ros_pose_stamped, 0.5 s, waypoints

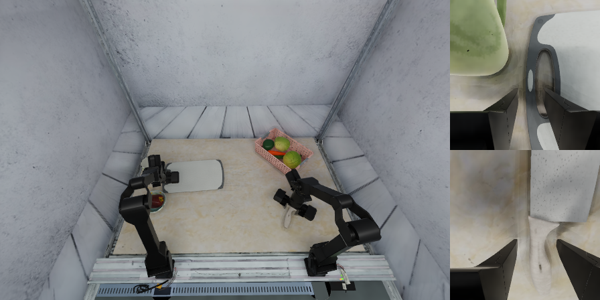R 238 -263 22, 0 0 -100, -59 -81 0, 48. L 429 402 19, 48 14 -86, 11 -99 -11, 30. Camera -128 57 902, 66 0 -76, -1 -100 -1
right_pose: {position: {x: 0.2382, y: -0.2625, z: 0.0222}, orientation: {x: 0.951, y: -0.311, z: 0.001, w: 0.001}}
right_gripper: {position: 0.0475}
left_pose: {position: {x: 0.4290, y: 0.4022, z: 0.0194}, orientation: {x: -0.965, y: -0.038, z: -0.252, w: 0.065}}
left_gripper: {position: 0.0297}

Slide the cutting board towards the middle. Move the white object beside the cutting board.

right_pose: {position: {x: 0.2385, y: -0.2626, z: 0.0145}, orientation: {x: 0.950, y: -0.311, z: -0.001, w: 0.001}}
right_gripper: {position: 0.0000}
left_pose: {position: {x: 0.4340, y: 0.4030, z: 0.0149}, orientation: {x: -0.965, y: -0.036, z: -0.251, w: 0.063}}
left_gripper: {position: 0.0000}
